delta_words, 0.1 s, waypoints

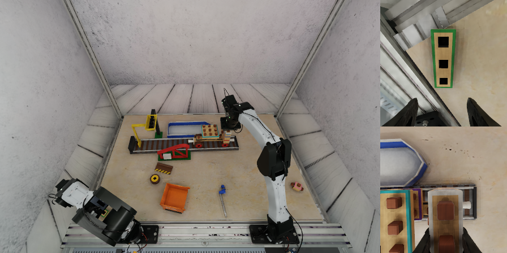R 204 723 617, -1 93 38, 100 0 3, 31. L -416 819 210, 0 100 0, 45 0 89, 63. Camera 880, -1 75 66, 100 1 0

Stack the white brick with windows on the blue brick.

R left 1 up 3 away 2 tipaway 1 open 25 L right 0 tipaway 0 open 1
